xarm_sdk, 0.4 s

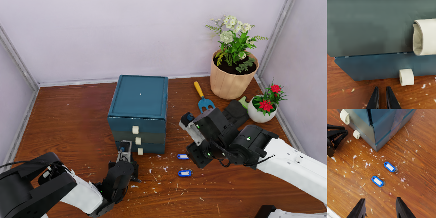R 226 -119 171, 46 32 -83, 57 -82 0, 38. L 298 97 31, 90 -18 -40, -21 -98 -3, 12. Camera -115 4 776, 65 -6 -76, -9 -100 0
right.set_servo_cartesian([225.9, -119.2, 170.6, 179.8, -34.3, 35.0])
right.set_gripper_position(360)
left.set_servo_cartesian([298.0, 96.7, 30.8, -175.0, -66.3, -16.8])
left.set_gripper_position(117)

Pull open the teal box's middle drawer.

right.set_servo_cartesian([225.7, -119.4, 170.4, 179.9, -34.2, 34.9])
right.set_gripper_position(354)
left.set_servo_cartesian([274.6, 83.7, 81.1, -178.7, -69.0, -10.7])
left.set_gripper_position(313)
